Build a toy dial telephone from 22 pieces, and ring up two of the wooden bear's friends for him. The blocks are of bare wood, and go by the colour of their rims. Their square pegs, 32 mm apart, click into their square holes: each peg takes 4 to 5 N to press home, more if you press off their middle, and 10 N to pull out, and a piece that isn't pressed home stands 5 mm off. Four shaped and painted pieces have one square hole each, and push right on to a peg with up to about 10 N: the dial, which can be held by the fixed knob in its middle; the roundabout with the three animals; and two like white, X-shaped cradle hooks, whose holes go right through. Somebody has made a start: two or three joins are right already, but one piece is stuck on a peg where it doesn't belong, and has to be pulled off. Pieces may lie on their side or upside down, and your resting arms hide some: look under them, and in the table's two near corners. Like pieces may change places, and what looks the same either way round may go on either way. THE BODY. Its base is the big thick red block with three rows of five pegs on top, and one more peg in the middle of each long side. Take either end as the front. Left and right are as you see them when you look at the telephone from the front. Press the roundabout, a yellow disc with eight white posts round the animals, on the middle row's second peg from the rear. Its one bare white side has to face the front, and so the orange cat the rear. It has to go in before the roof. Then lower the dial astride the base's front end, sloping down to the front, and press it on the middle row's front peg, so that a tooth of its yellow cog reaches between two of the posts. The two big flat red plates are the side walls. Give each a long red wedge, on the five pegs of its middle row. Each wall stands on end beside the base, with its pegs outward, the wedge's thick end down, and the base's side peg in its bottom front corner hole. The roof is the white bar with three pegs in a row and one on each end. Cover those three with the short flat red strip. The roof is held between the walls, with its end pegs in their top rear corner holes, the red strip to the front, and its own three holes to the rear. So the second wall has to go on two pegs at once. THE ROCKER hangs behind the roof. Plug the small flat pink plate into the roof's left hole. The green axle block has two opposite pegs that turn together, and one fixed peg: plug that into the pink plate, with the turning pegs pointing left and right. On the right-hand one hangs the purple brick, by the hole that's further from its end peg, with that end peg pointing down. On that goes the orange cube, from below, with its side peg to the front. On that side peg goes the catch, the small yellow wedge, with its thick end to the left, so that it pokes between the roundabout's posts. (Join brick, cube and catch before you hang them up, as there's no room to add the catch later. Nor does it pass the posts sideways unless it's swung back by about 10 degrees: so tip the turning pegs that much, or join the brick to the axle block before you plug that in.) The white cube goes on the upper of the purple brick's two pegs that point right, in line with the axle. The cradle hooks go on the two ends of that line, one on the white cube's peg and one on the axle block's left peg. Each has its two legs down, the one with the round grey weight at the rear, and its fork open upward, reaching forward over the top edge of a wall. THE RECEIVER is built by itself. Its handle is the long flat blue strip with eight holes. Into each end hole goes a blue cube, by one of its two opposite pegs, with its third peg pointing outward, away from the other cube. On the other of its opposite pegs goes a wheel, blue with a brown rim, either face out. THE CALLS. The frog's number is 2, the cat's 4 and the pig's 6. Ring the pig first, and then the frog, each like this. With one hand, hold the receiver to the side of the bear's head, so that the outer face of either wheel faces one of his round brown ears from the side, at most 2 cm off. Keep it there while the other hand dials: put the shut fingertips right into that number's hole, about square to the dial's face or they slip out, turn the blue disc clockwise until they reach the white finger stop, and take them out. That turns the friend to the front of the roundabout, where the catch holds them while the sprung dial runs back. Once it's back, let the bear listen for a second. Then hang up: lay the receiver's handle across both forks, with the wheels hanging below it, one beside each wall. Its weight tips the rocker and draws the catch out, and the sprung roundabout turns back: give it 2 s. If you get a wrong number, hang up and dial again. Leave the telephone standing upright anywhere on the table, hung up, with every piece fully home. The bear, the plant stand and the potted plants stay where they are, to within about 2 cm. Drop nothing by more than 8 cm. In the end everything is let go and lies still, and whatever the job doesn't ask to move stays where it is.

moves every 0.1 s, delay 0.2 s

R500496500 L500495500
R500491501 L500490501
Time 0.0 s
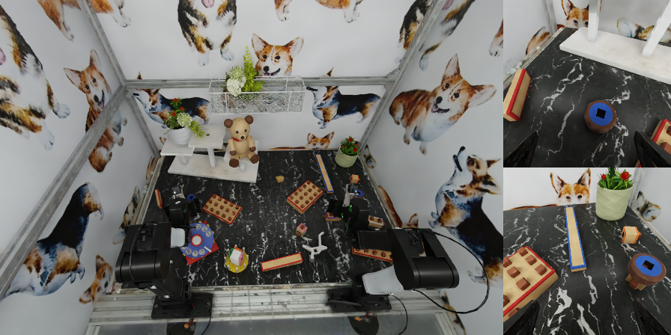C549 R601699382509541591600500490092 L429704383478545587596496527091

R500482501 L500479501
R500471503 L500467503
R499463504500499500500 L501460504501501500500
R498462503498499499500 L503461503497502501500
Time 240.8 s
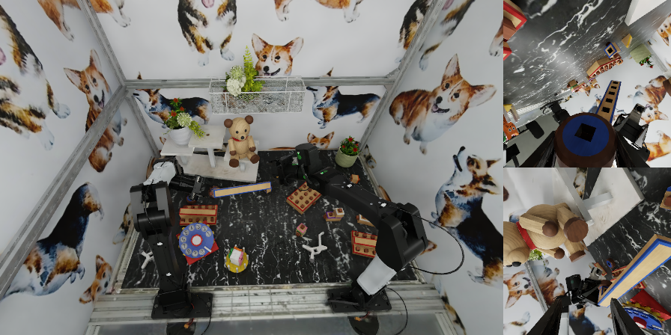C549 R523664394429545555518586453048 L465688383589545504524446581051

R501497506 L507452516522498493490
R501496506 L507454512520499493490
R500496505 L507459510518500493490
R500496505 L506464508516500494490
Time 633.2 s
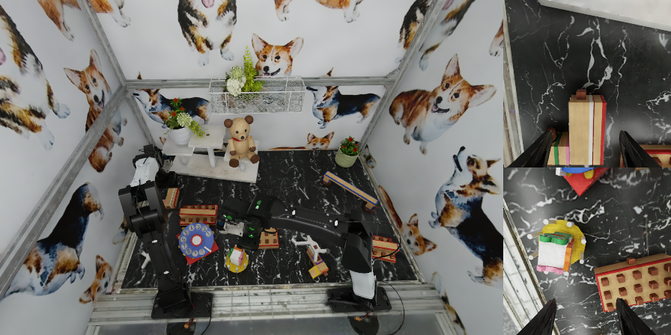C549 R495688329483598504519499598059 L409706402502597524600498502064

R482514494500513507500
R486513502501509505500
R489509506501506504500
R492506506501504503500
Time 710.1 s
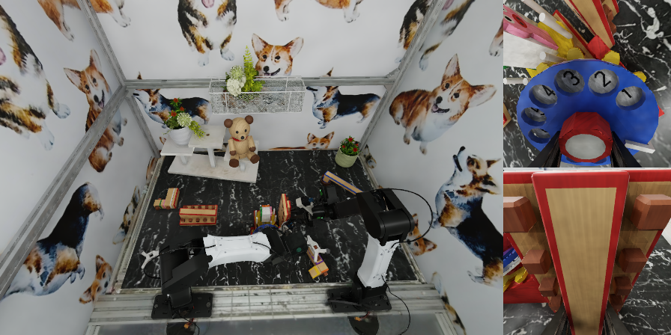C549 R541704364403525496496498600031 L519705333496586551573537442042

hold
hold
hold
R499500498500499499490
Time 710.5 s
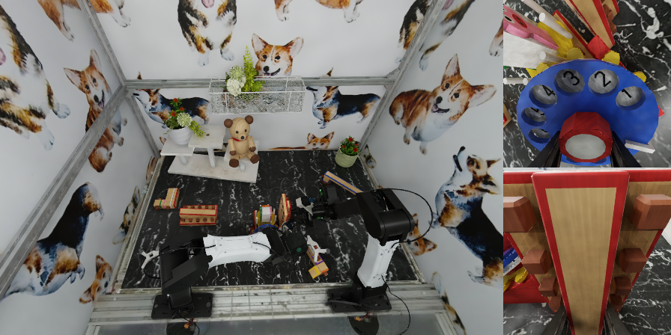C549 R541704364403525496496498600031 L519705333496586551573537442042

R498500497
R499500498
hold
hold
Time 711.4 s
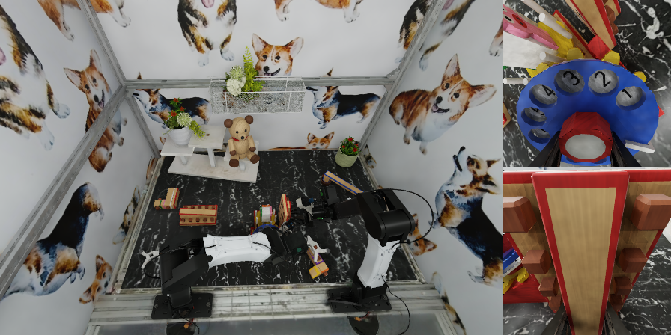C549 R541704363403525496496499600031 L519705333497586551573537442042

hold
hold
hold
R499499502
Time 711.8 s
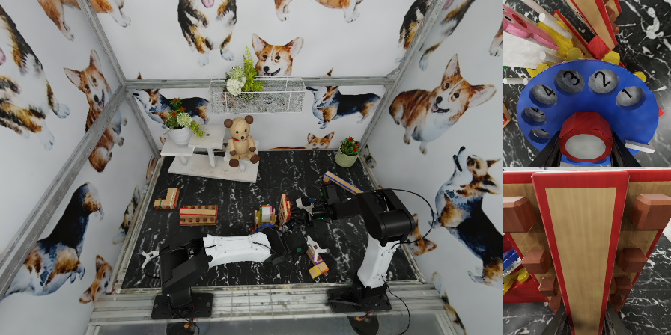C549 R541704363403525496496499600031 L519705333497586551573537442042

hold
R499499502
R499499502
R499499502
R499499502
R499499502
R499499502
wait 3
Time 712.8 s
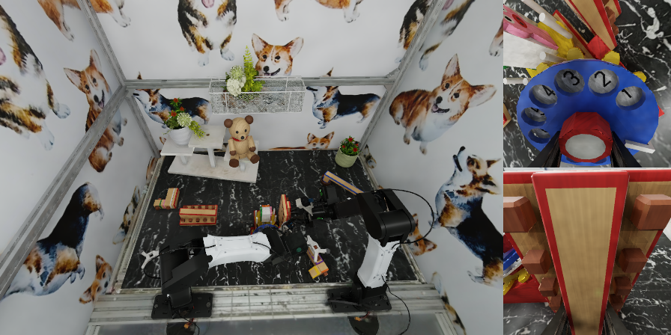C549 R540704363403526496496499600031 L519705333497586551573537442042

R503499502
R506499503
R507499503
R506499502
R505500502
R505500502
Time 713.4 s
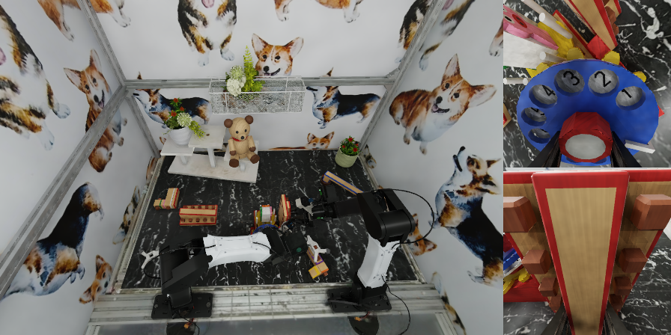C549 R540704363404526495494499600031 L519705333497586551573537442042

R505500502
R505500502
R505500502
R505500502
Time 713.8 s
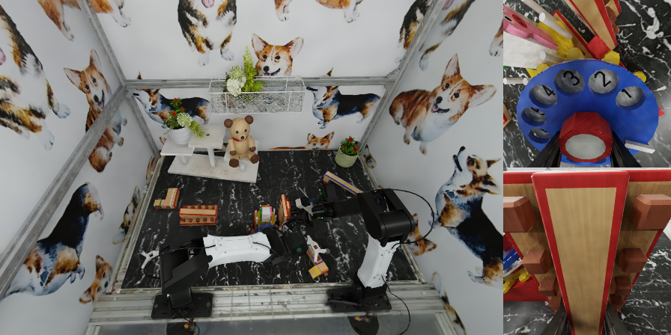C549 R540704363404527495494498600031 L519705333497586551573537442042

R505500502
R503500502
hold
hold
R498500500
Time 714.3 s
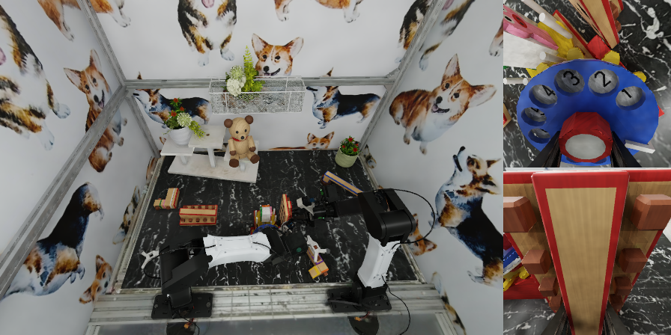C549 R542704363404526496495499600031 L519705333497586551573537442042

R494500499
R492499498
R493500498
R494500496
R495500496
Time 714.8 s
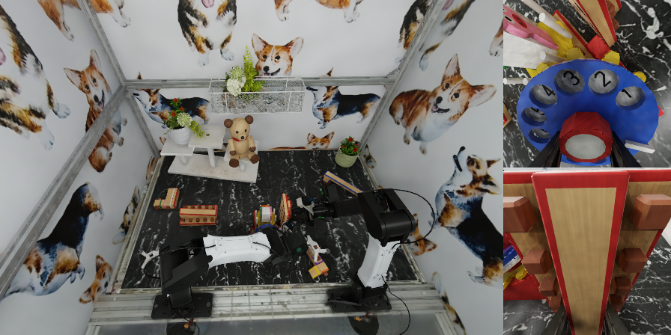C549 R541704364404526497496498600031 L519705333497586551573537442042

R496500496
R496500495
R496500495
R496500495
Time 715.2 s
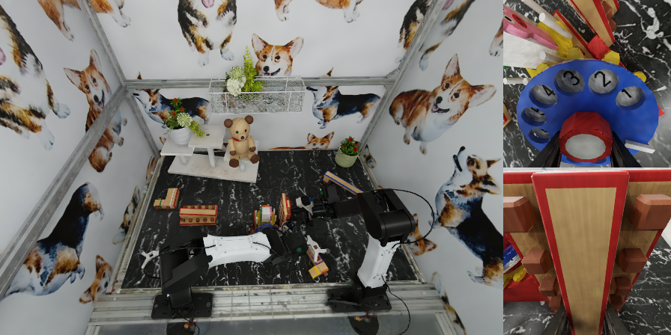C549 R541704364404526497496497600031 L519705333497586551573537442042

R496500495
R497500495
R497500495
R497500495
R497500495
R497500495
R497500495
R497500495
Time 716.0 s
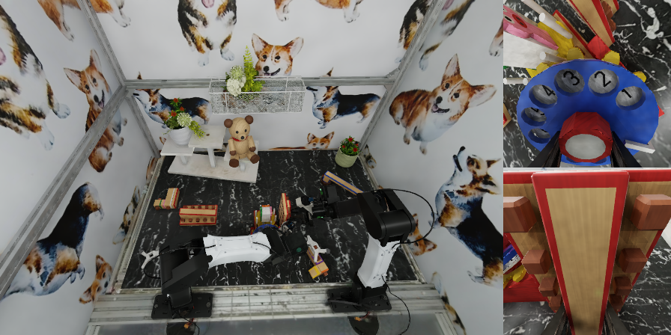C549 R541704364404526497496497600031 L519705333497586551573537442042

R498500496
R499500498
hold
hold
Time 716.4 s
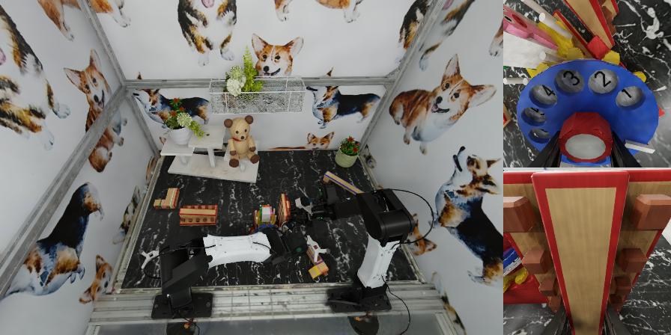C549 R540704364403526496496498600031 L519705333497586551573537442042

R498500499
R496500499
R494500499
R493499501
R493499501
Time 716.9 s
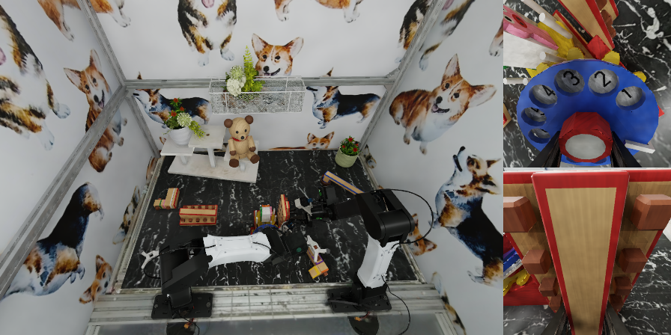C549 R539704363403526496495499600031 L519705333497586551573537442042

R494499501
R495499500
R495499500
R495499500
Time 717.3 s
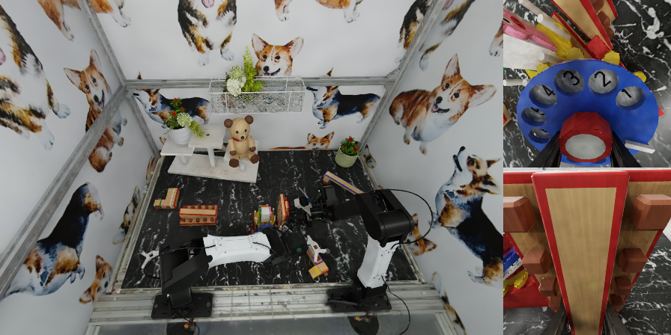C549 R539704363403526497496500600031 L519705333496586551573537442042

R496499500
R496499500
R495499500
R495499500
R496499500
R495497501502496501490 L509500498499502497490
R494494503503494502490 L516499497498503494490
R494493504503494502490 L516500495498503494490
R495493504504495502490 L515501494497504494490
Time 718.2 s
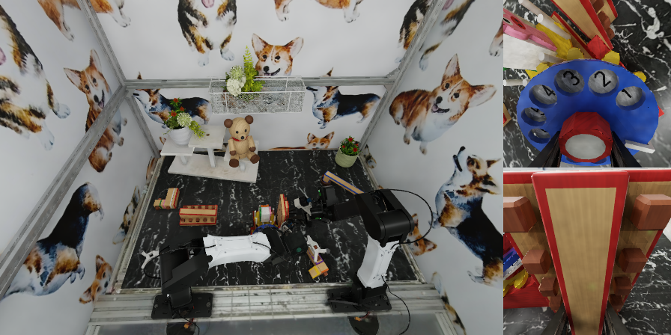C549 R539704363403526497497499600031 L519705333496586551573537442042

R495492504505496503490 L514502493496504495490
R497493504504497503490 L512503493495503495490
R498492505504498503490 L511504491495503495490
R498492505504498503490 L511505491494503496490
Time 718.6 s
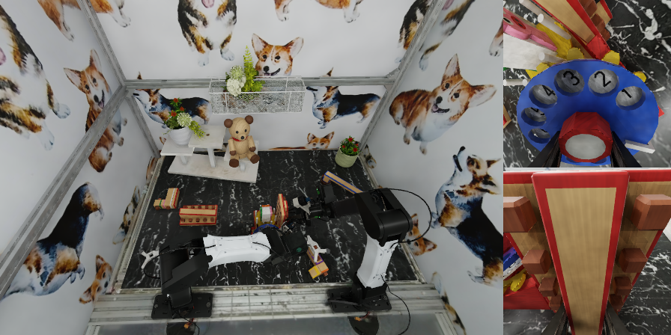C549 R538704364404527494493498600031 L519705334497586551572537442042

R498492506504498503490 L511505490494503496490
R498491506504498503490 L511505489493503496490
R497492503503497503490 L516502493495503493490
R497493501502497503490 L521498496497503491490
R497495499500497503490 L521496499499502490490
R496496497498497503490 L522493502501501490490
R498498498498498502490 L513496502500500493490
R499499499 L505498502500499497490
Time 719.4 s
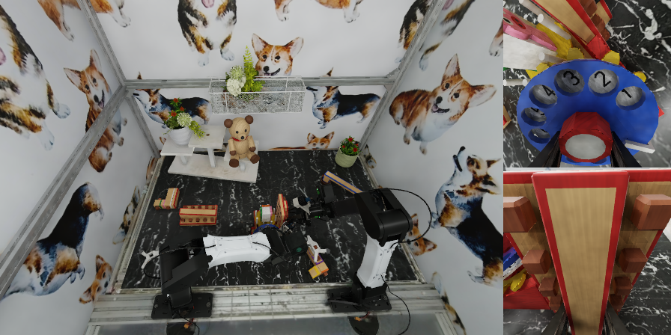C549 R538704364404527494493497600031 L519705334497586551572537442042

L505498501500499497490
L506498500500500497490
L507498500500500497490
L507498500500500497490
L507498500500500497490
R499498499 L506498500500500497490
R499498499 L507498500500500497490
R499498499 L507498500500500497490
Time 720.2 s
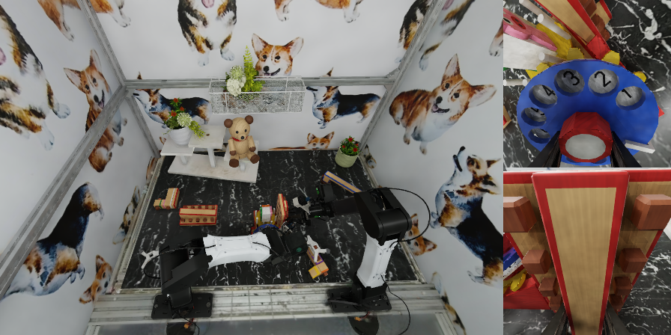C549 R538704364404526493493498600031 L519705334497586551572537442042

R499498498 L506498500500500497490
R499498498 L507498500500500497490
R499498498 L507498500500500497490
R499498498 L506498500500500497490
R499498499 L506498500500500497490
R499498498 L507498500500500497490
R499498499 L506498500500500497490
R499498499 L506498500500500497490
R499498499 L507498500500500497490
R499498499 L507498500500500497490
R499498499 L506498500500500497490
R499498498 L506498500500500497490
R499498499 L506498500500500497490
R499498499 L507498500500500497490
R499498499 L506498500500500497490
R499498499 L506498500500500497490
R499498499 L506498500500500497490
R499498506504503499490 L499504493496501501490
R499498513508506498490 L491509487493503505490
R497496511508504499490 L503506487493504500490
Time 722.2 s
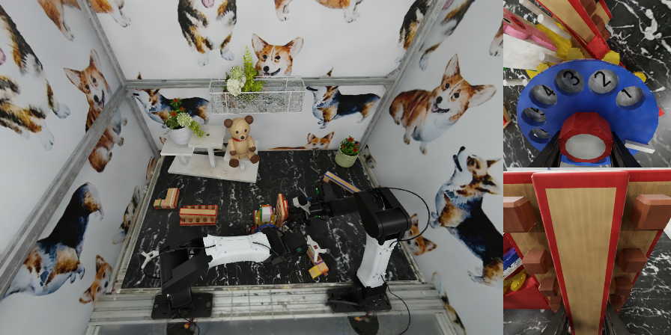C549 R538704364404526493492499600031 L519705334497586551572537442042

R495494510509503499490 L515503487494505495490
R493491508510501500490 L529498487494507489490
R491489506510499501490 L543493488495509483490
R490488505510498502490 L554489488495511478490
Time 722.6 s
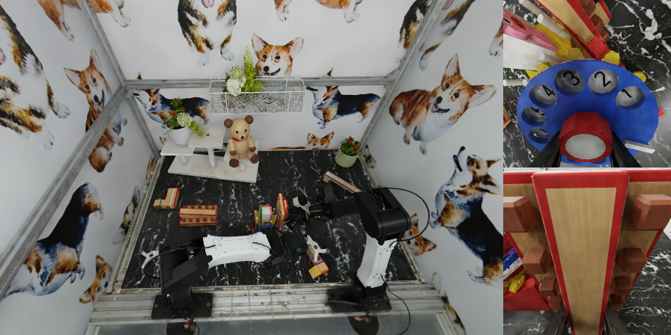C549 R538704364403525494494500600031 L519705334497586551572537442042

R489486504510497502490 L565483488496512473490
R489485502510497503490 L576477487497514469490
R488483501510496504490 L586471486497515464490
R488484501510496504490 L586471486497515464490
